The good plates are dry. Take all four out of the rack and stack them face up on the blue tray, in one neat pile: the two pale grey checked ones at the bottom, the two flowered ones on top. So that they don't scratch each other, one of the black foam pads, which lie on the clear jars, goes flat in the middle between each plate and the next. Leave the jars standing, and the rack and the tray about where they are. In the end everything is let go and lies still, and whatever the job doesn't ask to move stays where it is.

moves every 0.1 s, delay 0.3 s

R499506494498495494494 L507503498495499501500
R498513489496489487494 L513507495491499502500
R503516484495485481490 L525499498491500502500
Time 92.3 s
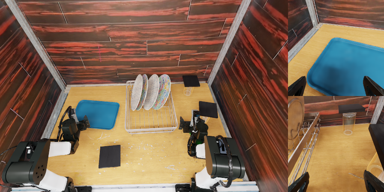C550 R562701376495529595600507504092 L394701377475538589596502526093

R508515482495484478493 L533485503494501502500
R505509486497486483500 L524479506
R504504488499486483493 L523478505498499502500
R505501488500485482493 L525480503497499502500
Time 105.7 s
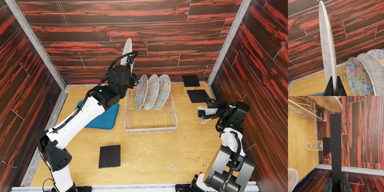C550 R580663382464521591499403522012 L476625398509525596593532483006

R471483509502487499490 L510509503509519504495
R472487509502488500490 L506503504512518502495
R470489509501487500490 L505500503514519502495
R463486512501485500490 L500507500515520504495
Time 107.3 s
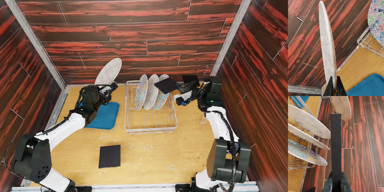C550 R537647393425521563491403521012 L441659402514524596559576473006

R468493506503488500490 L504501490514519505495
R468495506503489501490 L503502488514519506495
R466495506503489501490 L504501485515520508495
R459494508503487502490 L501504482516522510496
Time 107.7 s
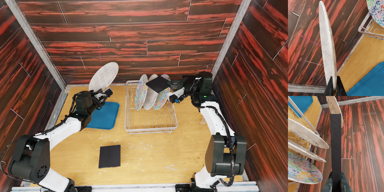C550 R526645394419520555489402519011 L432666401515523596548583473006

R468494506503489502490 L508498485515520506495
R470495505503490502490 L508498483515520507496
R467494505503490502490 L507498480516520508495
R460492507503489503490 L503502475516521510495
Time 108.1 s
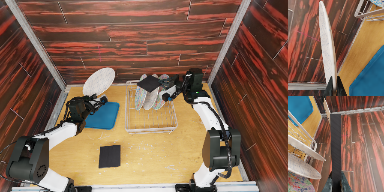C550 R514643396413519546487402517012 L423674398515523596535589473006

R467495505502490503490 L508498480514519507495
R469496504502491503490 L508497477515519508495
R468495505503491503490 L508495473516520509495
R462492506504490504490 L505498467517521511495
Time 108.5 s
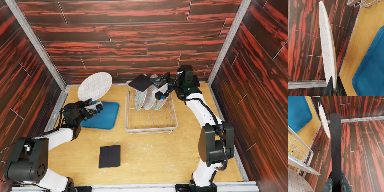C550 R502642396409518537486402514012 L415680394515523596523594474006

R467494504504491504490 L508496473515519508496
R468495502504491504490 L510497473515518509496
R468495503504492504490 L511499471516518510495
R462493504505491504490 L508505466516518511496
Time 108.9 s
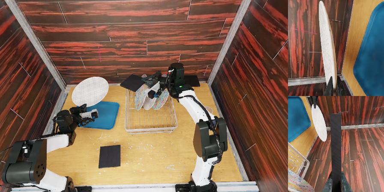C550 R491641397406516530487402513012 L406685387515521597510597477006

R467495503505492504490 L509505471514517509496
R466497502504492504490 L516514478510517508495
R466497502504492505490 L523524482507517506495
R461496502505491505490 L526536482504517505495
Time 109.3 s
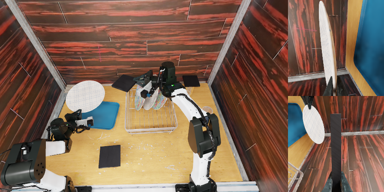C550 R480641396403514522488401510012 L399688380513517598497598483006

R467497501505493505490 L526531482503517503495
R466498499504493505490 L526528483500516499495
R465499499504493505490 L527523484500515496496
R459498500505492506490 L528526485498515494496
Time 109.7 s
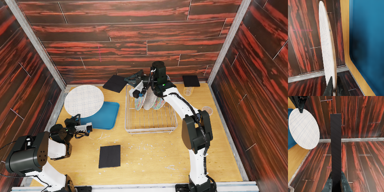C550 R469640396402511515490401507012 L397698378512519598487598483006

R469500500504494505490 L528522484498515493495
R473502499504495505490 L528525480494514492495
R478501501504496504490 L528523479494513492495
R478499502505496505490 L527526478492512491495
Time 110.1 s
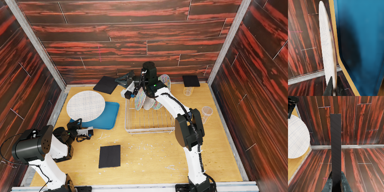C550 R457640394401507507493400504012 L396707376511525596485596477006

R479500502504496504490 L527530477490512490495
R481503500503497504490 L527529477490511490495
R487502502502498503490 L527524478492512490495
R490502503502498503490 L527519480494512490495
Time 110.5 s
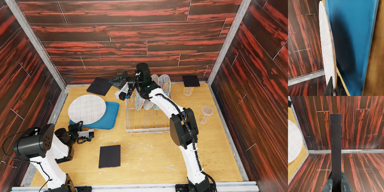C550 R449640392400505503495400502012 L396712375511530595486595472006

R492501505503499503490 L528515482495513490495
R491503504503499503490 L528513483496513491495
R489505502503498503490 L528512483496513491495
R488505502503498503490 L527511483497512491495
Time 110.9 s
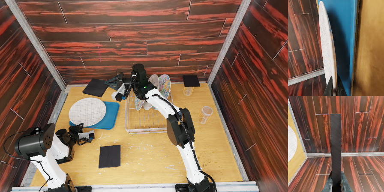C550 R445641391400503500497400502012 L396716373510534593487594467006

R489504502503498503490 L527509485497512491495
R492503503502499502490 L525507488497512491495
R495502504502499502490 L522505492498511493496
R497501505 L519504494498511494496
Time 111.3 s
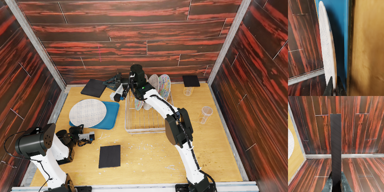C550 R442641390400502498498400501012 L397717371511535593488593466006

R498503505 L516503495499509496496
R498506505 L514502496499508497496
R498507505 L509501497499505498496
R499506504 L506500499499503499496
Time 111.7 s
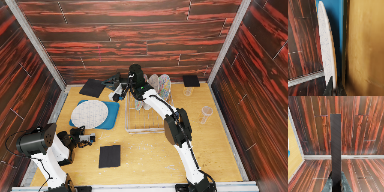C550 R441640390400501497499400500012 L399718370516535592491593466005

R500502502 L503500500
R501497500
R502495500
R501497500
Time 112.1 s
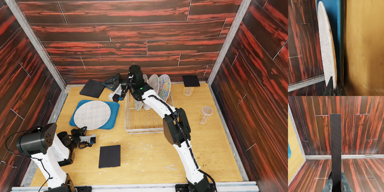C550 R441643391400502497498400501012 L402719369522536591492593465005

R501498500
hold
hold
hold
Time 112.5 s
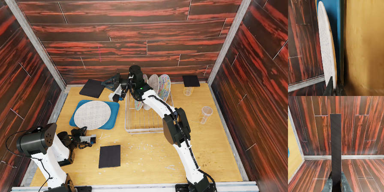C550 R440642391400501497499400499012 L402719369522536591492593465005

hold
hold
hold
L499514494492499500516
